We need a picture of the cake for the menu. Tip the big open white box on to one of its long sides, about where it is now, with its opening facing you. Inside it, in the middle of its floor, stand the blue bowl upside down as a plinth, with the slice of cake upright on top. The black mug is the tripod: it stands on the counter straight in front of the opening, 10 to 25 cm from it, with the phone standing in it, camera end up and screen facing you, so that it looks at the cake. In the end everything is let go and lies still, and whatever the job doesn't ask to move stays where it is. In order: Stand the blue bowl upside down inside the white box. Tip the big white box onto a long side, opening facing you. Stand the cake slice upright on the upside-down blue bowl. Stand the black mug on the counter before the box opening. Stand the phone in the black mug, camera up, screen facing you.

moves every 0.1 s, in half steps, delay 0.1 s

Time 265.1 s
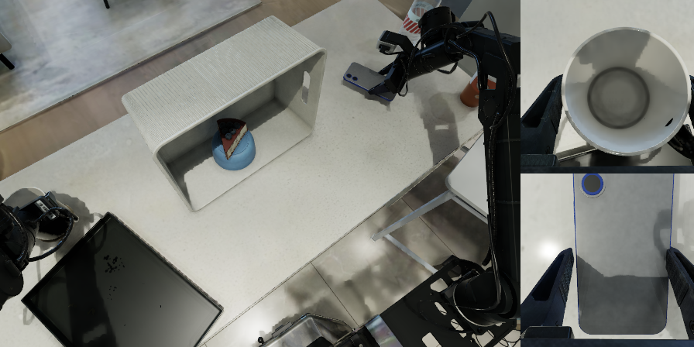C567 R579672391450583527551503586071 L388651295454567559580501561089

R494454494506492509490 L542468493508512503490
R493458489507494507490 L540468492507512504490
R488456478509488508490 L552470488509516505490
R484450469508486510490 L566472480508518503490
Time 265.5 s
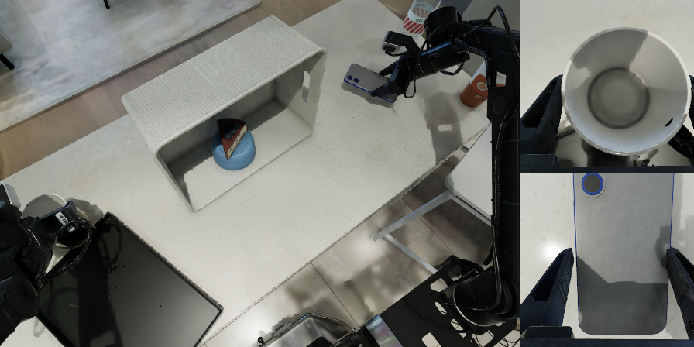C567 R578669387445581523545504589071 L399651292461567563586501552089

R490458486506492509490 L545472492508512503490
R490458486508492510490 L543472491508512503490
R488458478508490510490 L554472489510516504490
R487454468508488510490 L566472480508518503490
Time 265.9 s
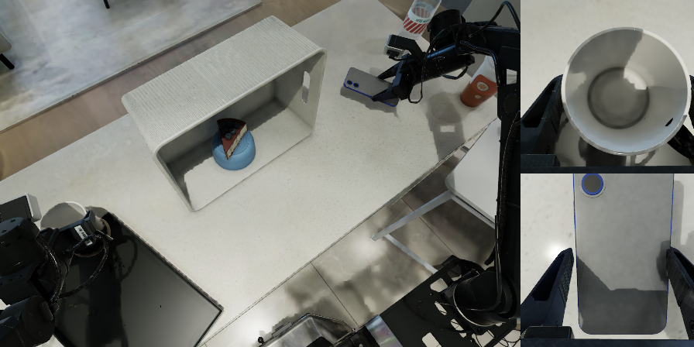C567 R577666381441578520538506592071 L409650288468567567590501543089

R489458484507492507490 L546474493508512503490
R488458485507492507490 L543474491508512503490
R486458477508488510490 L554474489508516503490
R484454469507486511490 L566476480508518503490
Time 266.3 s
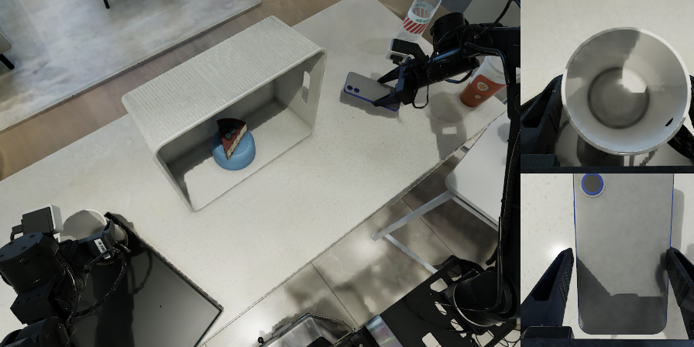C567 R575663375437576516531506595071 L420650284475567569594500534089

R489460484506492509490 L546476493508512503490
R491460485506494509490 L543476491508512503490
R489458477508490510490 L555476487508516503490
R487454468510488511490 L568478481506520501490
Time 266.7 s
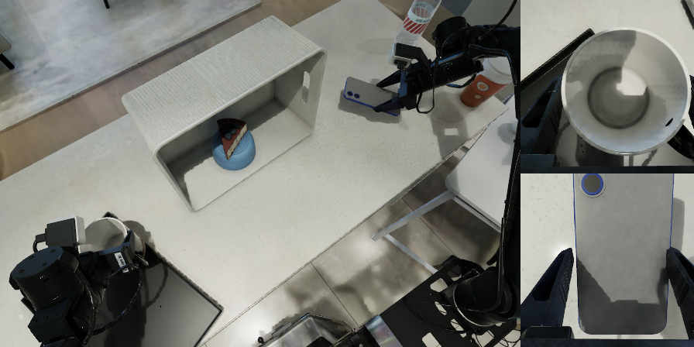C567 R573661369433573512524507597071 L431650280482567572597501524089

R490462482506492509490 L547478492507514500490
R490462482506492509490 L542478493509512501490
R486460477508488510490 L555478491509514501490
R484456469507488511490 L571478488508518503490
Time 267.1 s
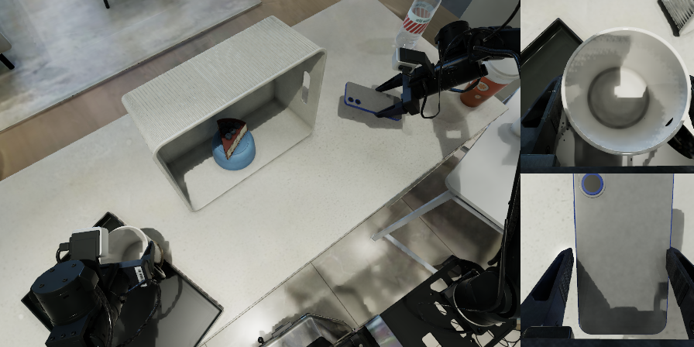C567 R572658363429570508517506598071 L441650276490568573599500513089

R485454467507488511490 L576480491508520503490
R484456464507486511490 L574480494509520501490
R483458466505488510490 L569482495507518500490
R483458466505488510490 L570484501507518500490
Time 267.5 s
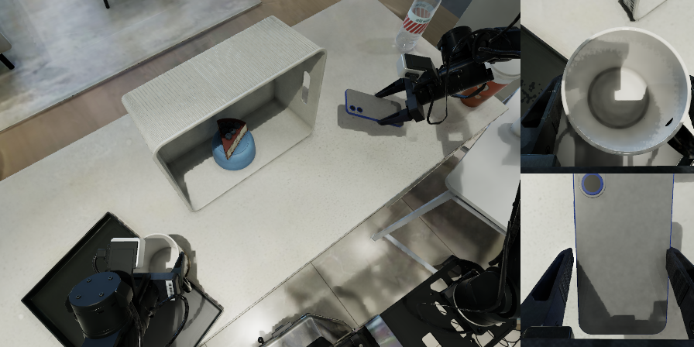C567 R570654356425567502508506600071 L456650273501568574600500500089

R483456463507486511490 L573484508507518500490
R482458465507488511490 L569486510507516500490
R482458465507488511490 L569490514507516500490
R483458463507486511490 L572490521507516500490
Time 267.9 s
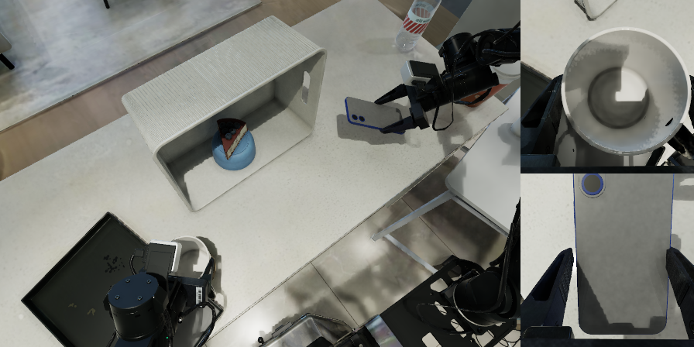C567 R568650348422563496499505600071 L470650272509568573599500487089

R483458466505488510490 L571488523508516498490
R482460468505488510490 L570488527508516498490
R482460465507486511490 L572490533508514498490
R482460465505488510490 L571490534508514498490
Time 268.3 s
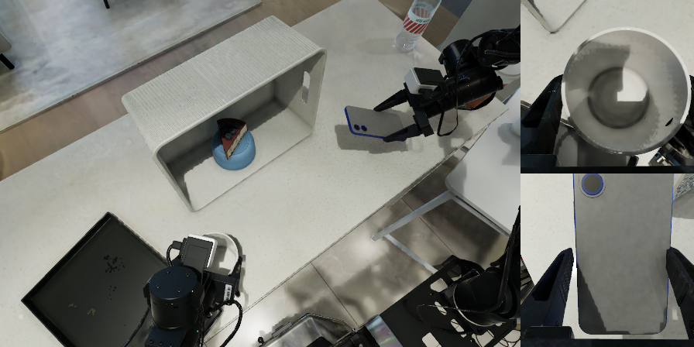C567 R566646340420559489489504599071 L483652274518568571597500476089

R482460465505488510490 L570492539506514499490
R482460465507488511490 L568494542506514499490
R483462463504488512490 L571492544508514498490
R483462463504488512490 L571492544508514498490
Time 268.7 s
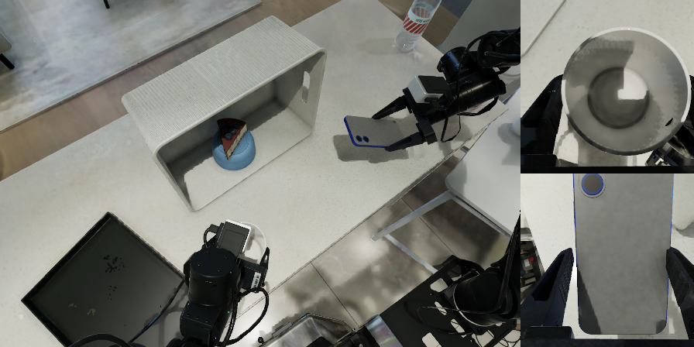C567 R563642332419556481479502598071 L496654280524568569594500467089

R484462464505488510490 L571492544507514497490
R484462464505488510490 L572490547507512497490
R487470480505494508490 L547486534507508497490
R487470480505494508490 L548486532507508497490
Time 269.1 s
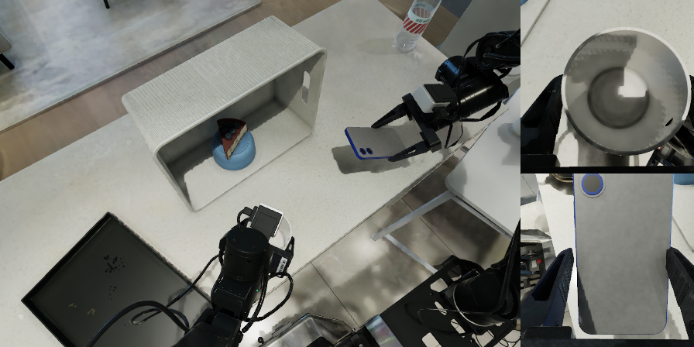C567 R561639325419552474470501596071 L509656286530568567591500459089

R486468473507490511490 L553488535507510497490
R484466469505490510490 L560488540508512495490
R487470480505494508490 L549484531508510495490
R491476492505498508490 L535488527507506497490
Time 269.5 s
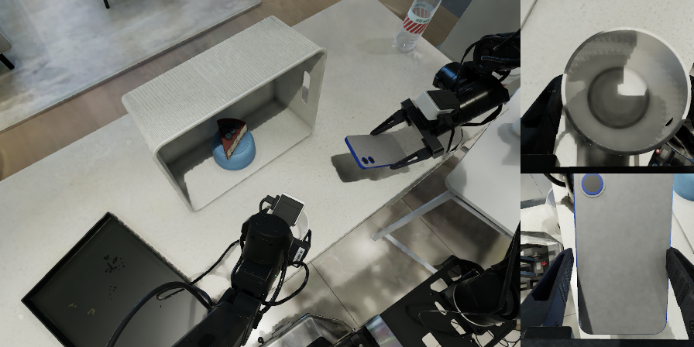C567 R560636319419549469464499593071 L518658291535568564588499453089

R493480500506502506490 L527492524507504497490
R493484503504502505490 L527494521507504497490
R495482504507502504490 L524492517507504497490
R495482504505502503490 L517490515507502497490
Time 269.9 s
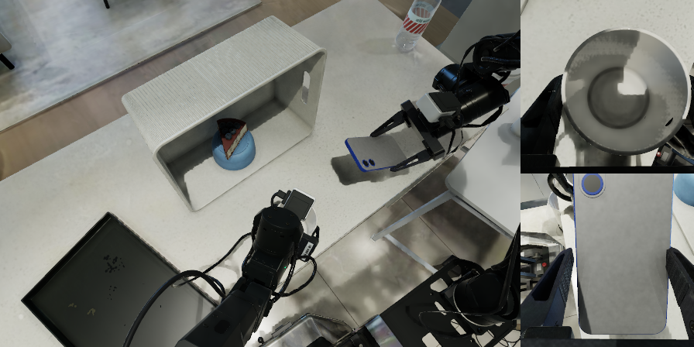C567 R560636318418549469463498593071 L522661294537568563587500450089

R495482504504502505490 L510492511507500497490
R496488502 L506498509507500497490
R498494503 L506502506
R499496502 L503508502
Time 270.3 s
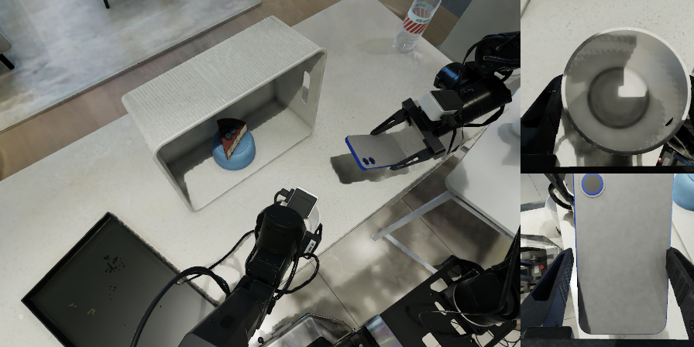C567 R559634318417548470464497593071 L524661295538566565586500450089

L502506501
L501502498501500498514
L501500498500500500513
L500500500500500500509
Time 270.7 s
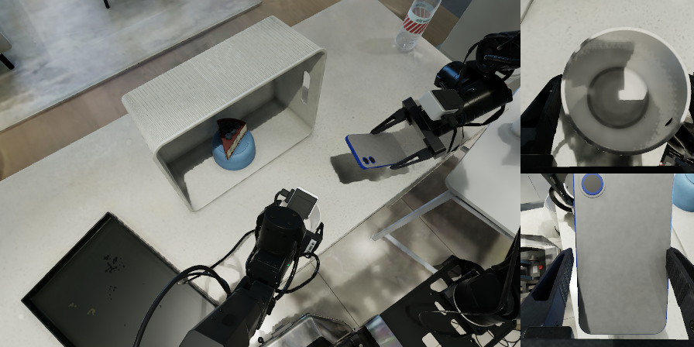C567 R559634319417547470464496593071 L524661296538565566586500449095

hold
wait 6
L495476490
L488452478
L482430472504504500500
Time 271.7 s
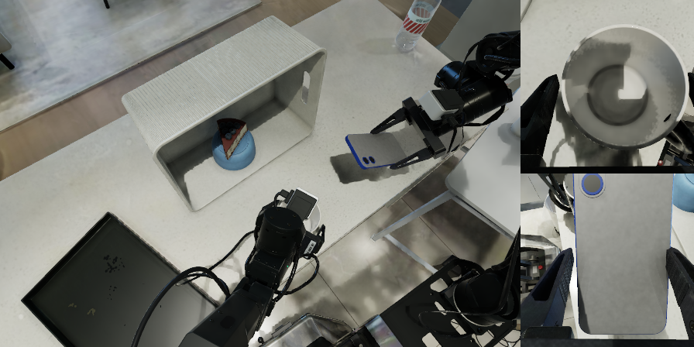C567 R559634319417547470464496593071 L523659295538565565586500449100

L480424471506508501500
L484450476503508502500
R489500491502496501490 L482468480507516507460
R477500484502492504490 L475478480513526513460
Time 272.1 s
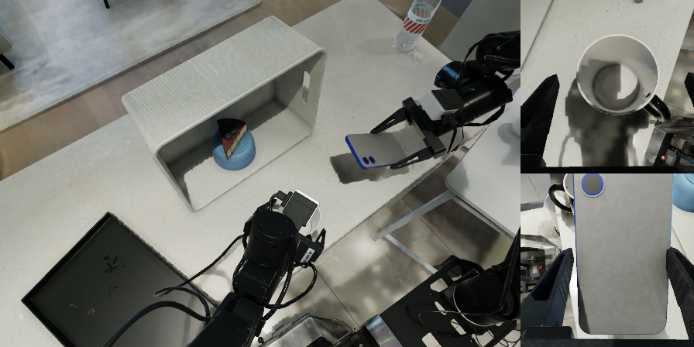C567 R559634319417547470464496593071 L521647290542563566583504444093

R466498472501486506490 L469476481514528511460
R460500466500484507490 L470468484517530511474
R455500463502482508490 L470468484517530511486
R455500463502482508490 L469470481516528512500
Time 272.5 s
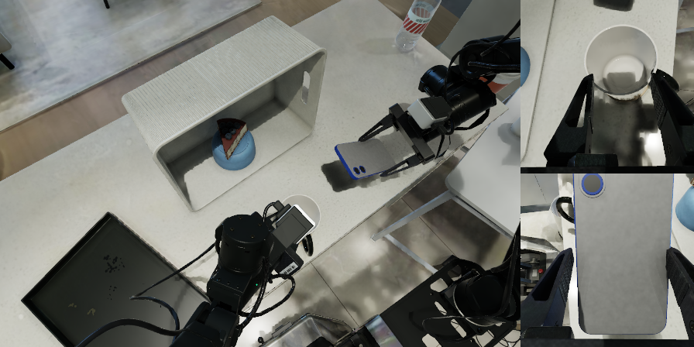C567 R552634314418544463456493590071 L517642286551560562567518428042

R455498463502482508490 L469472481516528512500
R458500462500482507490 L470472479514528511500
R456500461500484507490 L469472481514528511500
R455500463502484508490 L471472482516528512500
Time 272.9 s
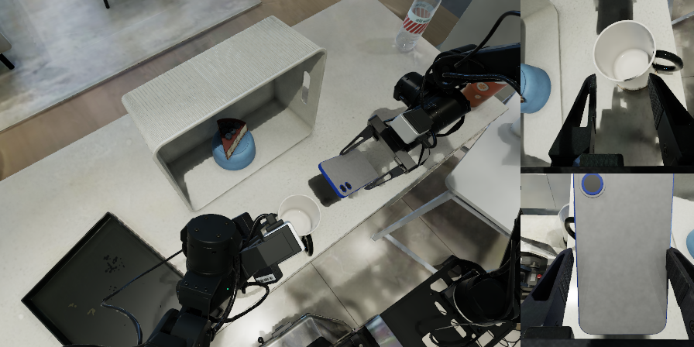C567 R543634306421540454446489584071 L512637282559558556547533418040

R455500463502482508490 L470470484516528512500
R457498464502482508490 L470468484514530511500
R457500464502482508490 L470466484517528511500
R456502465502482508490 L471466487517528511500
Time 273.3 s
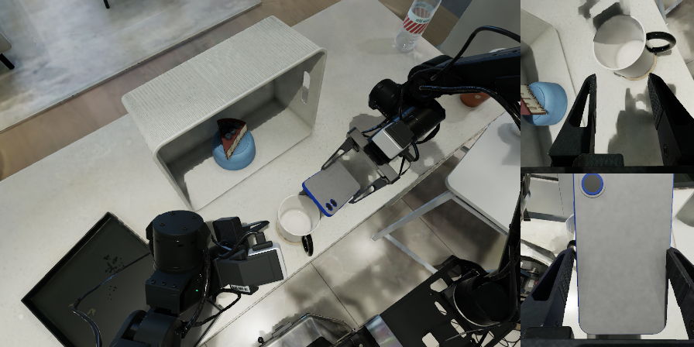C567 R534633299424536446438484577071 L506632277566558548523546414040

R456502465500484507490 L473468483516528512500
R456502465500484507490 L471468487516528512500
R456502465502482508490 L472466485515530509500
R454500464502482508490 L472466485515528509500
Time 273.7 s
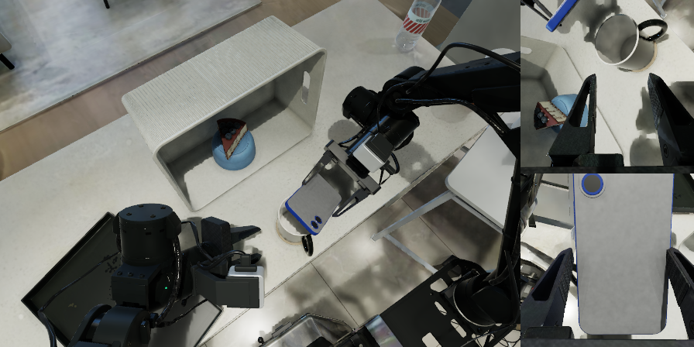C567 R526633292429533438430480569071 L502626273571559539499557418040

R454502464502482508490 L472468485516528512500
R454502464503482511490 L472468485516528512500
R454500467501484510490 L471468487514528511500
R456502465502484508490 L472470485514528511500
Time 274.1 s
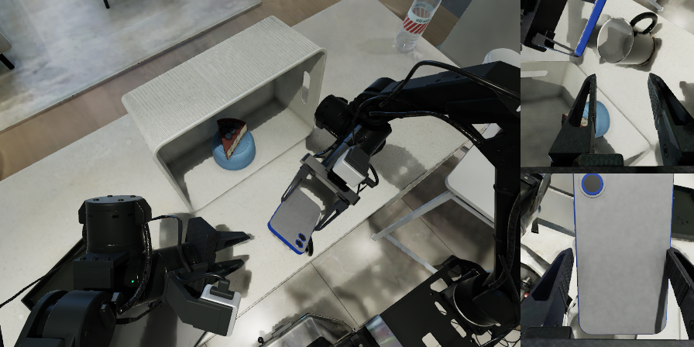C567 R517633285435529430424475560071 L496620269573561531475566429040

R459502468502484508490 L475474487513526510500
R463500472501486506490 L479478489511522509500
R470500479501490506490 L481482493507516507500
R482500487501494503490 L489490498503508502500
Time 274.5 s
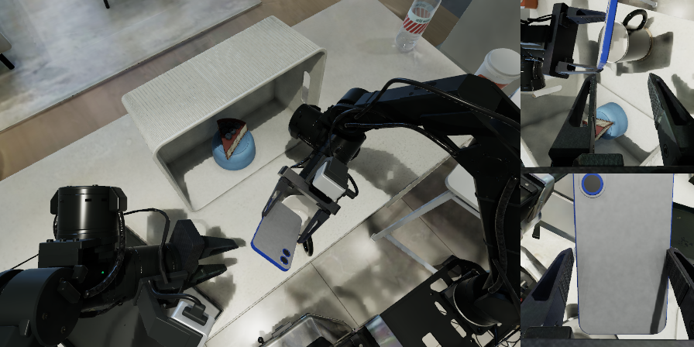C567 R510633279441527424420471552071 L492615266574564523458569441040

R485500491501494503490 L492492497503508502500
R485500491501494503490 L491494495505510503500
R486502489 L490492496505508503500
R486502489499496502490 L490492496503508502500
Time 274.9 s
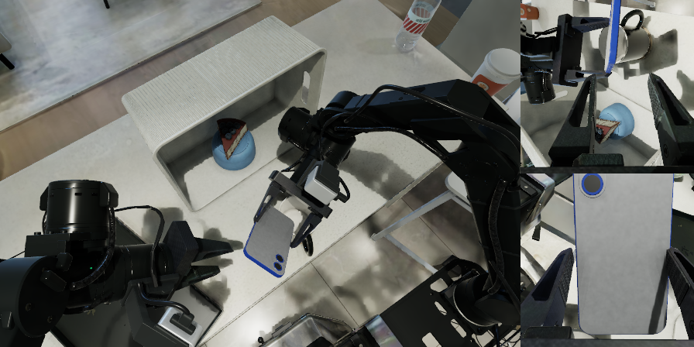C567 R507633277443526422419469549071 L490614265574565520452570447040

R487502490501494503490 L490492496502508504500
R487500490501494503490 L492494497502508504500
R487502490 L492494497505506503500
R491502495 L496498500
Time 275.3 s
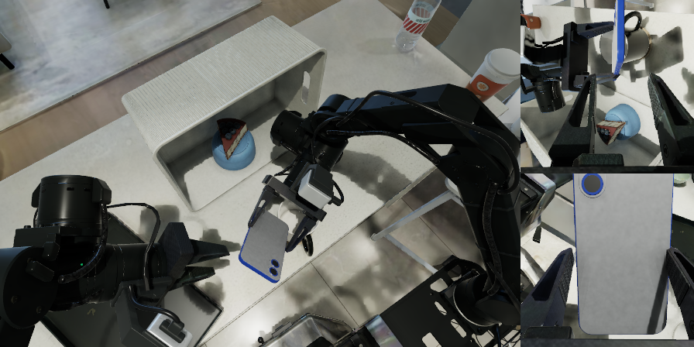C567 R504633276445526420417468547071 L489612264574566517448571452040

R497502498
hold
hold
L510510504500500500492
L522522506500500500492
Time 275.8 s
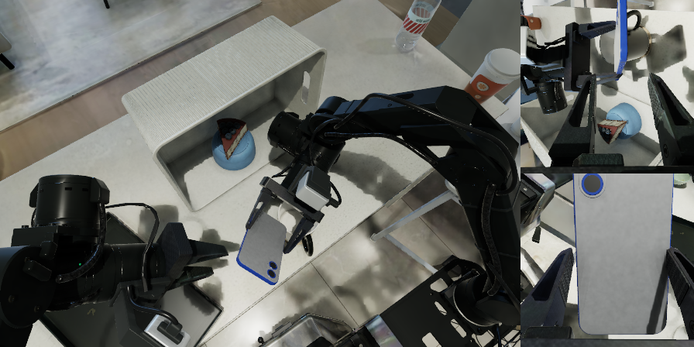C567 R504633275445526420417467546071 L489612264573566517448571453038

L534532507
L537532504
L532528501
L519518500500502500500
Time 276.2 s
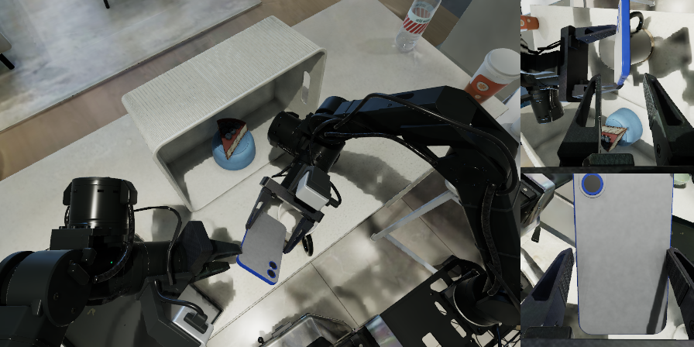C567 R504633275445525420417467546071 L494618266573566518448571453032

L516514501
L517514503
L518514502
L514512500
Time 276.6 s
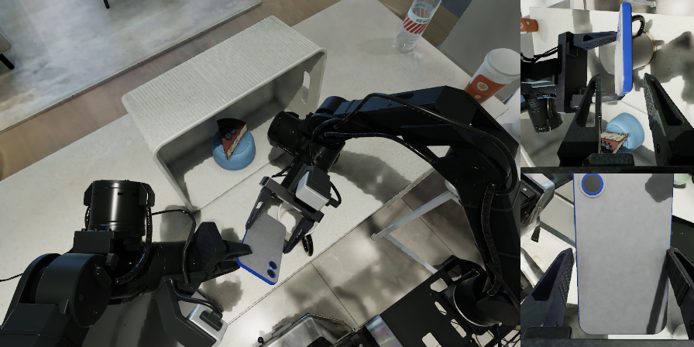C567 R504633275445525420417467546071 L497620266573566517447571453032

L513512501
L513512501
L513512501
L511512502
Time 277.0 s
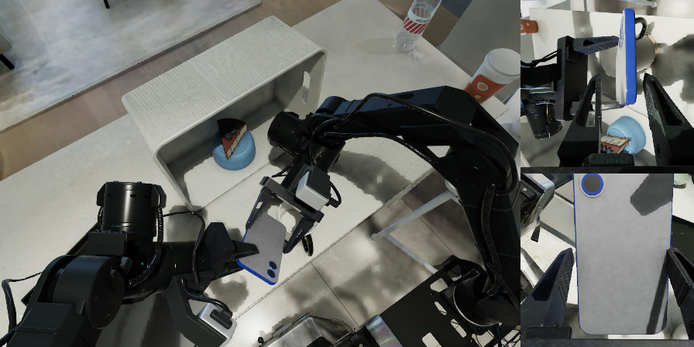C567 R504633275445525420417467546071 L500622267573566518447571454032

L507510500497502501467
L503506499497502501467
L500504500499502502483
L502500501501502498491
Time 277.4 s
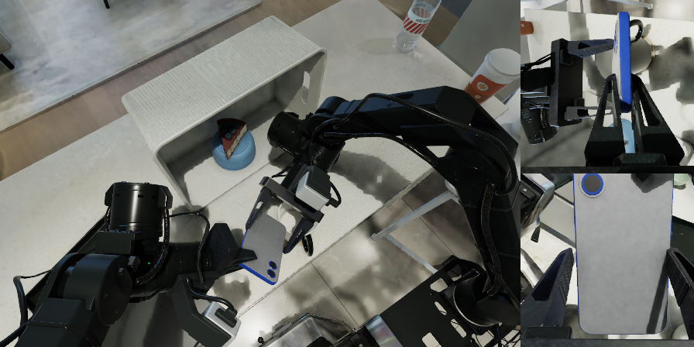C567 R504633275445525420418467546071 L500624267573567516447570452009

L503500502501500498491
L503502499500500500491
hold
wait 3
R500500500502498501525
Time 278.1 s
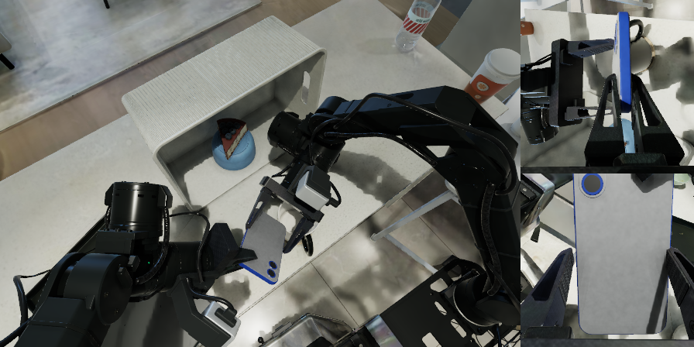C567 R504633275445525420418467546071 L500624267573567516447570453009

R500500500502498501525
R500500500500500500517
hold
hold
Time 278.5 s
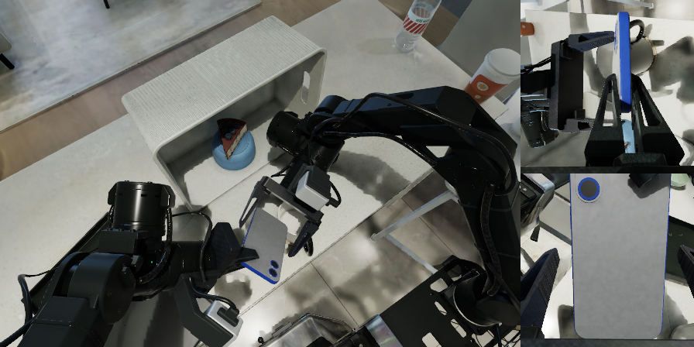C567 R504633275446525420417467545095 L501624267573567516446570453009

hold
hold
R514494523
R529486544
R540486560497508493500
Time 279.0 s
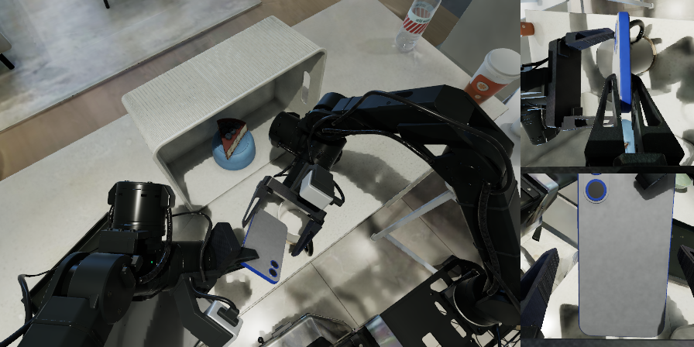C567 R506632276447525419417466544095 L501624267573567516446570453009

R545488561496514491500
R544490551498512492500
R550492545499516490500 L504498505497494498491
R556494542498524487500 L506496509493490496491
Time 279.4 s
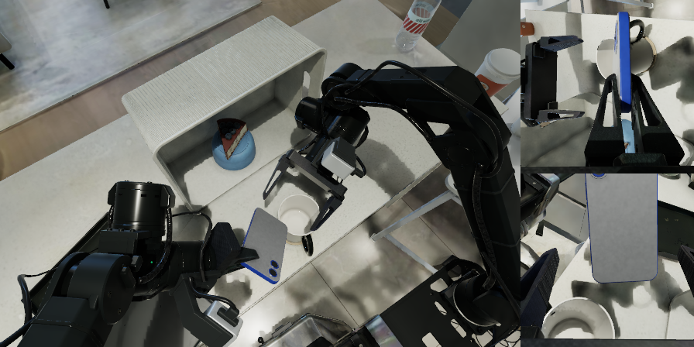C567 R514630287442526423419471551095 L501624267573567516447570452009

R552494534500522488500 L505496510495492497491
R554494534500522488500 L509496512491486495491
R560496537498524487500 L513496517488480493491
R554496534498522487500 L512496515491484495491
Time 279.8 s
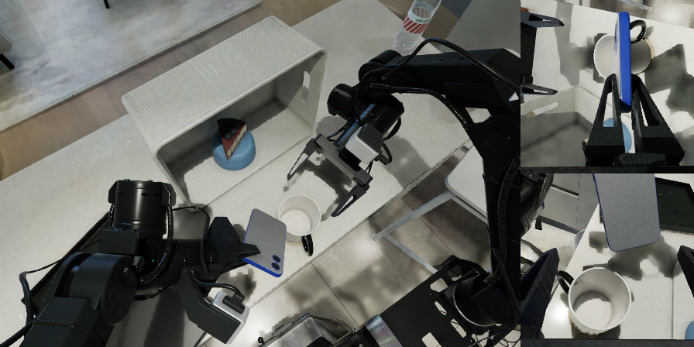C567 R525629294433531432426478563095 L502623269573566519455567441009

R554496534498522487500 L512498515489484495491
R558496536500524488500 L514496516487480494491
R553496533500522488500 L512496515491484495491
R553496533500522488500 L512496515491486495491
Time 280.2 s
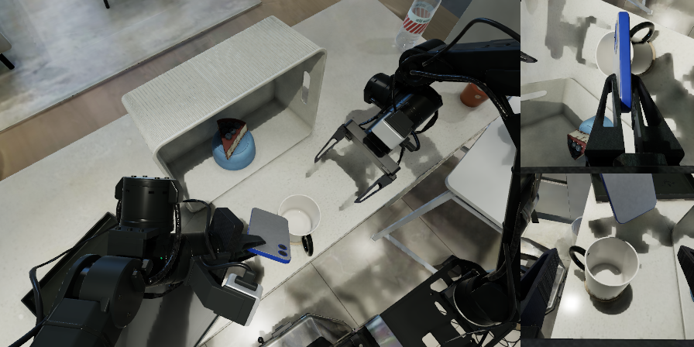C567 R536628301426537443435485574095 L504623272573564523467562429009

R560496537500524486500 L513496517487480494491
R554496534498522487500 L512498515489484495491
R554494534498522487500 L512498515490484494491
R560496537497524486500 L513498517487480494491
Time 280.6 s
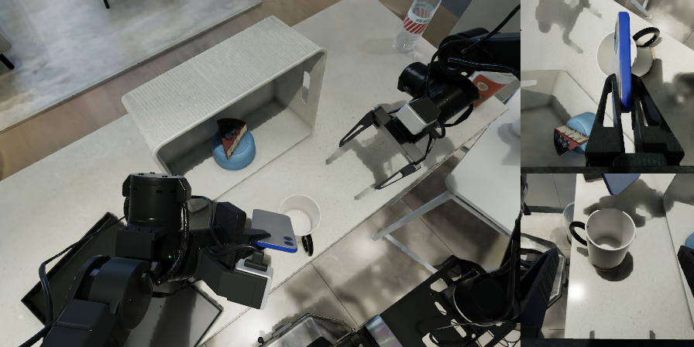C567 R546628308422543454446491583095 L506622274572564526480556420009

R553496533500522488500 L511498516491484495491
R553496533500522488500 L514498516490484494491
R560494537500524486500 L513498517487480494491
R553494535498522487500 L512500515489484495491
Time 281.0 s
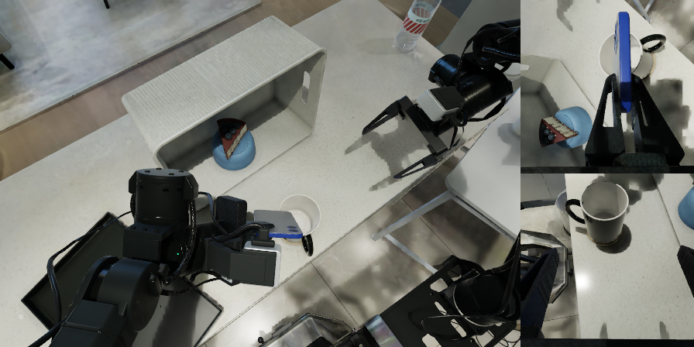C567 R557628315420550465458497591095 L507621277571563531495548413009

R528494520501512494500 L514498518487482494491
R509498505 L516494524484476492491
L519494526485474491491
L519494526485474491491
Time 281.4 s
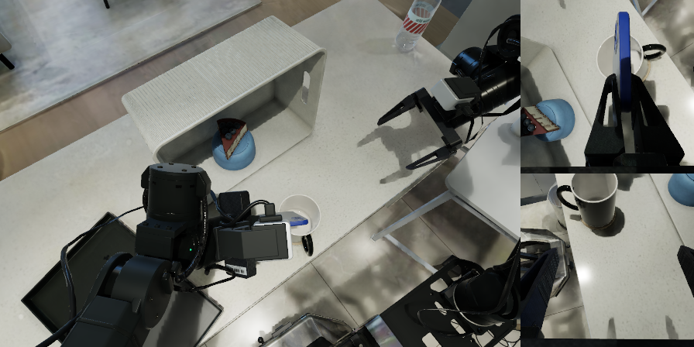C567 R562627318420553471465499594095 L510621280569564534512536408009

L519494526484474492491
L519492526484474492491
L522496525484474492491
L523500524484474492491
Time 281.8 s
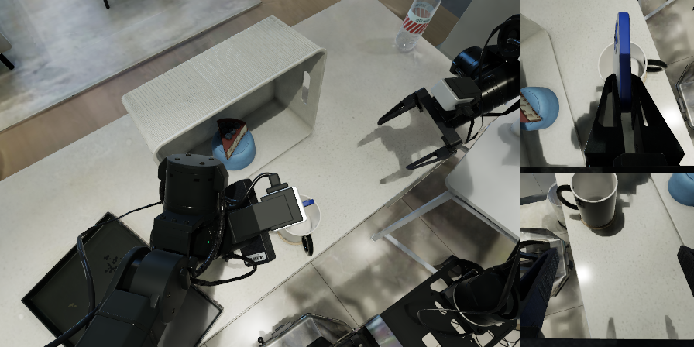C567 R562627318420553471465499594095 L513620285565565539534522408009

L526504523484476492491
L526506523485478493491
L521506520491484495491
L518506513493490496491
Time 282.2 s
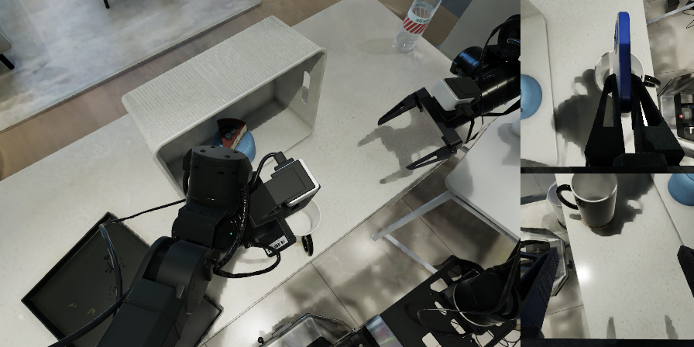C567 R562627318420553471465498594095 L517621289561567542550508414009

L513506513495490497491
L513504513495490497491
L516504512495492497491
L515506514497492498491
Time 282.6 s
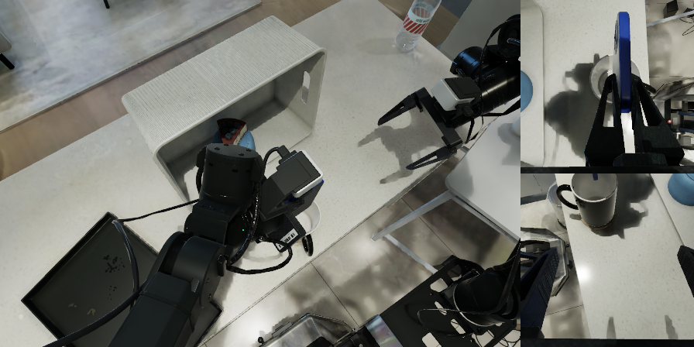C567 R562627318420553471465499594095 L519622290560567543557502418009

L514506511497492498491
L509504508
L506498506
L501496506
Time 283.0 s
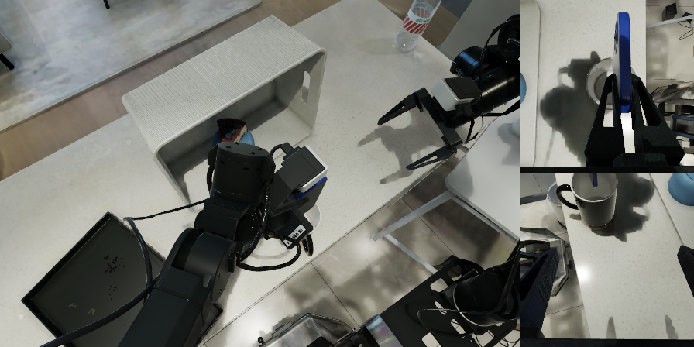C567 R562627318420553471465499594095 L521623291559568544560499420009

L501496506
L501498506
L501498506
L502500504
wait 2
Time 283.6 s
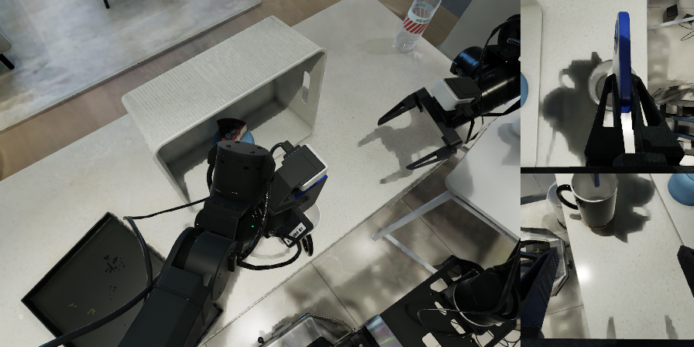C567 R562627318420553471465499594095 L521623292559568544560500420009

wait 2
L500506500
L500512500
L498518496
L496520495
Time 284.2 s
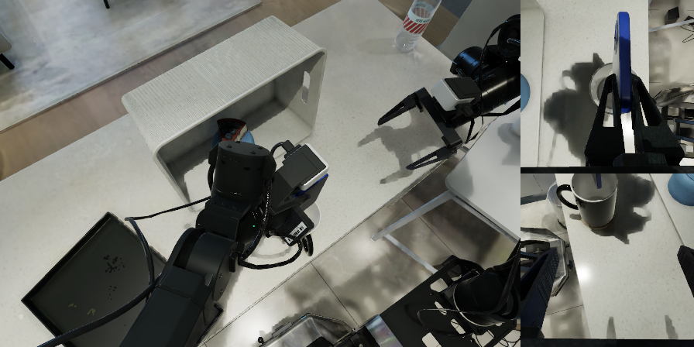C567 R562627318420553471465499594095 L521623293559567545560500420009

L497518498
L497516498
L497516498
L497518498
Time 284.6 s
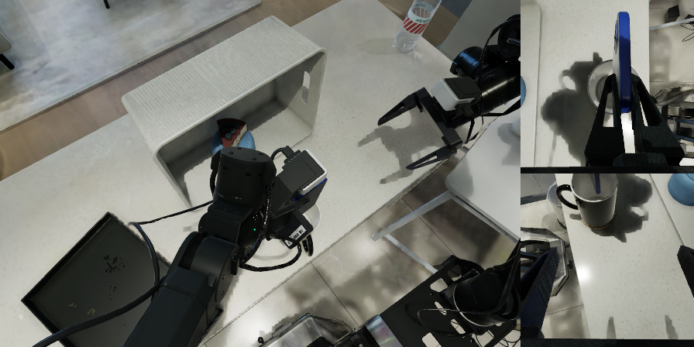C567 R562627318420553471465499594095 L521627292559567545560500420009

L497518498
L497520498
L497520498
L497520498
